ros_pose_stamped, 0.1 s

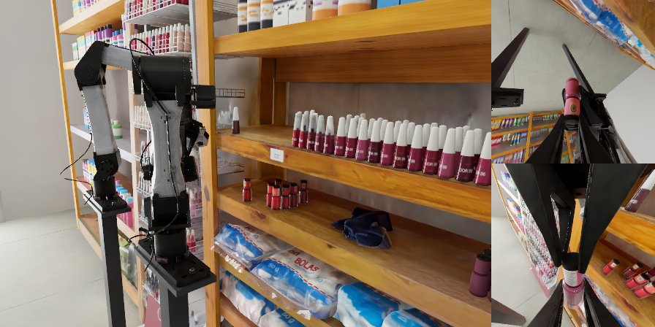R 181 37 125, 69 68 -24, 72 -65 25, 28. L 181 56 173, -22 -40 -89, 43 -86 28, 21. Camera -273 -844 379, 59 78 -23, 80 -60 0
right_pose: {position: {x: 0.1813, y: 0.0367, z: 0.1247}, orientation: {x: -0.685, y: -0.388, z: -0.596, w: 0.158}}
right_gripper: {position: 0.0277}
left_pose: {position: {x: 0.1808, y: 0.0559, z: 0.1728}, orientation: {x: 0.952, y: 0.197, z: -0.152, w: 0.178}}
left_gripper: {position: 0.0209}

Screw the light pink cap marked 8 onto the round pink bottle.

right_pose: {position: {x: 0.1859, y: 0.0358, z: 0.1369}, orientation: {x: -0.655, y: -0.441, z: -0.574, w: 0.217}}
right_gripper: {position: 0.0151}
left_pose: {position: {x: 0.1872, y: 0.0522, z: 0.1769}, orientation: {x: 0.971, y: 0.110, z: -0.134, w: 0.165}}
left_gripper: {position: 0.0076}
